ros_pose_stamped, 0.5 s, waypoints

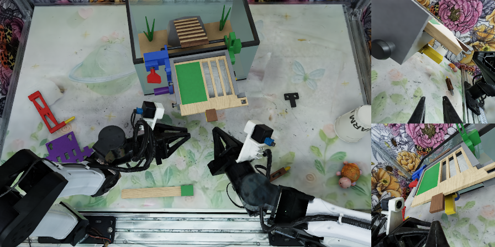R 213 -58 197, 89 43 -15, 26 -75 -61, 0. L 232 21 130, 33 -94 -10, -76 -32 56, 24. Camera -1 3 844, 34 2 -94, 1 -100 -2
right_pose: {position: {x: 0.2131, y: -0.0584, z: 0.1966}, orientation: {x: -0.753, y: 0.081, z: -0.556, w: 0.344}}
right_gripper: {position: 0.0000}
left_pose: {position: {x: 0.2315, y: 0.0209, z: 0.1300}, orientation: {x: 0.704, y: -0.231, z: 0.407, w: 0.534}}
left_gripper: {position: 0.0235}

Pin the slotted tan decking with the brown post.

right_pose: {position: {x: 0.2037, y: -0.0945, z: 0.1731}, orientation: {x: -0.827, y: 0.089, z: -0.495, w: 0.252}}
right_gripper: {position: 0.0301}
left_pose: {position: {x: 0.2315, y: 0.0209, z: 0.1299}, orientation: {x: 0.703, y: -0.232, z: 0.408, w: 0.534}}
left_gripper: {position: 0.0236}
